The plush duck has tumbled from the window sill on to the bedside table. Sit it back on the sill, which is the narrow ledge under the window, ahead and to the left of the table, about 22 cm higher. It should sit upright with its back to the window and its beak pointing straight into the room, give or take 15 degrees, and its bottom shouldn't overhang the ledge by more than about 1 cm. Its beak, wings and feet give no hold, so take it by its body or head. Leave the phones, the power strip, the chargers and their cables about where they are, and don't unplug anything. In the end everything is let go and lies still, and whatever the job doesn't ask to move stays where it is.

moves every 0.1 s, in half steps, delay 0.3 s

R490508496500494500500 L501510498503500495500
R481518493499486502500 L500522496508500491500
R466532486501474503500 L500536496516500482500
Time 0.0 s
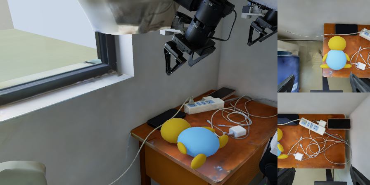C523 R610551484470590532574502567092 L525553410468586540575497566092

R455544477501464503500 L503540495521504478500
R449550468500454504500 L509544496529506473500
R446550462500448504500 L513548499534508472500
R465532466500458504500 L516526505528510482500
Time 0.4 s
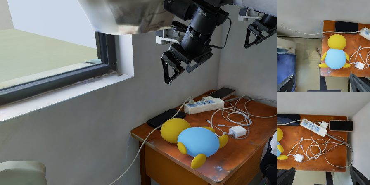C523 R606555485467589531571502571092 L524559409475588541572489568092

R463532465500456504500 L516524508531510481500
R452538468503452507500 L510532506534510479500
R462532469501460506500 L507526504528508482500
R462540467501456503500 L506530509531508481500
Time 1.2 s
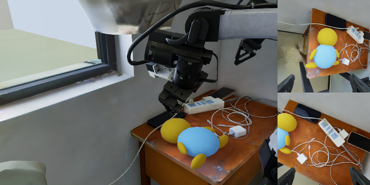C523 R590568479452586515537504593092 L526576406499580560563453562092

R460542470499460502500 L498532503529506483500
R458550465497456501500 L498536503531506481500
R450550464500452504500 L498538503533506481500
R461542468498460503500 L501530503527504484500
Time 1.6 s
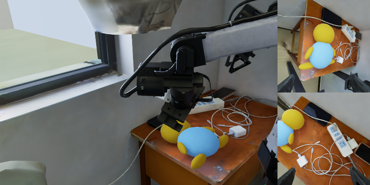C523 R582575476449586506519505598092 L527584404512572569554437556092

R461552464497456501500 L501536503531504481500
R452550463499452506500 L499536502534502479500
R461542468500460504500 L497532501527502484500
R461546464498456503500 L496536500528502485500
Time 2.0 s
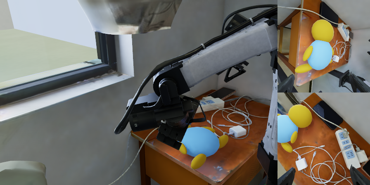C523 R575582473448585496500505600092 L527592404521562576545425548092

R452546463499452506500 L494538499532500482500
R458536469499460506500 L492532497527498486500
R451532469501456510500 L493538500527498486500
R438524471501452517500 L493538500530498486500
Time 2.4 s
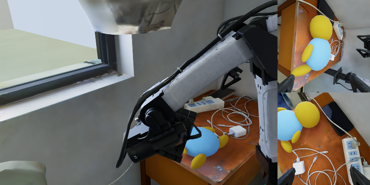C523 R568590469449585485481506598092 L528599403530549582533414539092

R446516473500460514500 L490534501526498488500
R451528469500458512500 L486540503524498492500
R444530470500456514500 L481540507525496494500
R450520474499464513500 L480534506520496498500
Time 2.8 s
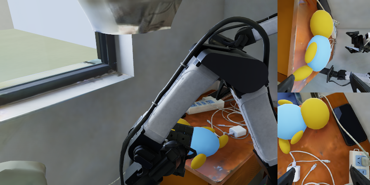C523 R561599465452584475462506592092 L529607402537533587518406528092

R455534470500464512500 L482532510517496499500
R455534470500466512500 L479526511515496502500
R457532471500470512500 L481526512513496501500
R466534472499476509500 L485522509512496500500
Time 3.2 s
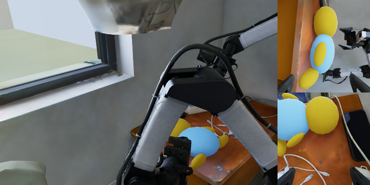C523 R555606462456583466447506584092 L530614403540521589508402519092

R470526476498480511500 L485514509510496504500
R471522479498482511500 L485512509508496503500
R475520480497484508500 L487510509506498501500
R478514482499488506500 L487508509505498503500
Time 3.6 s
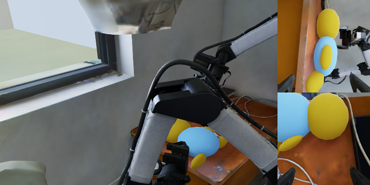C523 R551613458459582461437505577092 L529618404539515591504401514092

R479508485497490508500 L489506507504498505500
R481506486497490508500 L489502507504498505500
R481508486499490506500 L490502505
R481510486499490506500 L490502505
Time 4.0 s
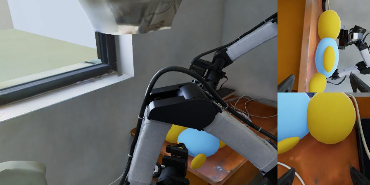C523 R549618456460582459433504574092 L529620404539512591503401512092

R479510485499490506500 L490502505
R482504487497492505500 L492500505
R486500489497494505500 L496500502
R486496489497494505500
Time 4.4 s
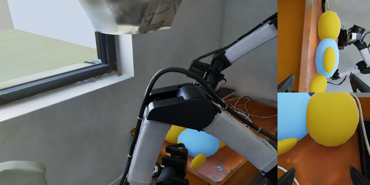C523 R548620456460582458431503572092 L528620405538512592504401512092

R487494490499494506500
R487494490499494506500
R487496490497494505500
R489496491497496505500
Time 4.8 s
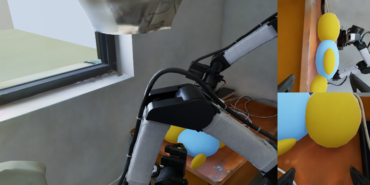C523 R547621455461582458430503572092 L527620405538512592505401511092

R494498494
hold
hold
hold
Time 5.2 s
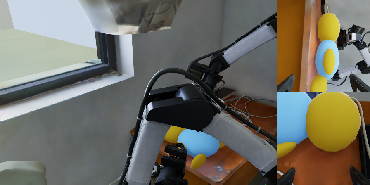C523 R546620454460580457429502570092 L527620405538512592505401511092

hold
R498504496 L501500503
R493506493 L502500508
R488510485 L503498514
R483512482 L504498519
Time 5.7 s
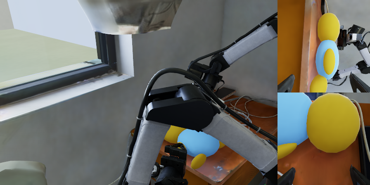C523 R546620454459580456429502570092 L527620405538512592505401511092

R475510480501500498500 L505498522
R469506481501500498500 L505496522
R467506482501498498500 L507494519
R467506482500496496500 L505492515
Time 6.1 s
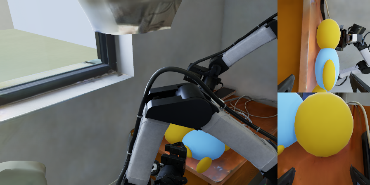C523 R543621450460580455427502568092 L528620408539512591506401510092

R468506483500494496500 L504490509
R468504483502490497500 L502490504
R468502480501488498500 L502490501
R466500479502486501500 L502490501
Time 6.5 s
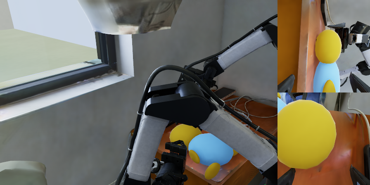C523 R538622447461580453424502565092 L529621410539511591505401510092

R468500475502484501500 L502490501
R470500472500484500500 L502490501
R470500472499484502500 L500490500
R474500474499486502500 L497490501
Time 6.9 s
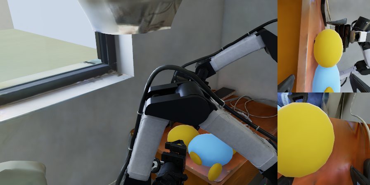C523 R532623443466580451420503560092 L529621410538511592504401510092

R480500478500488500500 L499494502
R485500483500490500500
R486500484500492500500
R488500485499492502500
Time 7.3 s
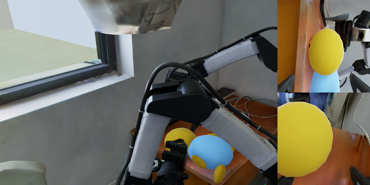C523 R528623439470580449416503554092 L529620410538512592504401511092

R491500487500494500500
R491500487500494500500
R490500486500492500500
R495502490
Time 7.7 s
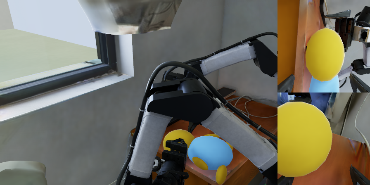C523 R525623436472580448413502550092 L529620411538512592504401511092

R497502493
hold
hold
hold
